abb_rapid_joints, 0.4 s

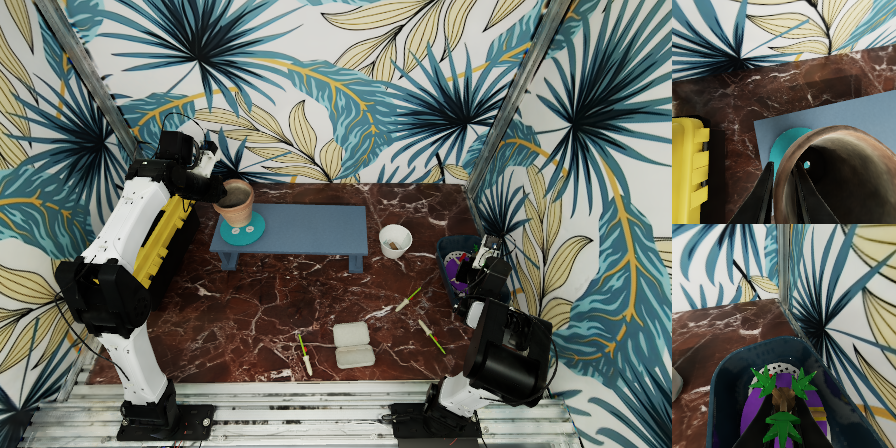R joints -27 87 28 38 -7 -2, 377 -471 114, 87 -31 -38, -33 -94 0, 15. L joints -4 111 114 -56 12 4, 500 235 243, 56 -25 -79, -26 -96 11, 18. Camera -115 -56 882, 62 -2 -78, -1 -100 2
T_ROB_R: MoveAbsJ [-27.1,87.0,28.2,37.6,-6.8,-2.4], vmax, fine, tool0;
T_ROB_R: g_MoveTo 15.3;
T_ROB_L: MoveAbsJ [-4.4,111.0,114.3,-56.2,11.8,4.4], vmax, fine, tool0;
T_ROB_L: g_MoveTo 17.8;

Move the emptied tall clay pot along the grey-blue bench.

T_ROB_R: MoveAbsJ [-27.1,87.0,28.2,37.8,-6.7,-2.3], vmax, fine, tool0;
T_ROB_R: g_MoveTo 40.3;
T_ROB_L: MoveAbsJ [-5.8,110.4,113.2,-55.2,11.0,3.1], vmax, fine, tool0;
T_ROB_L: g_MoveTo 0.0;
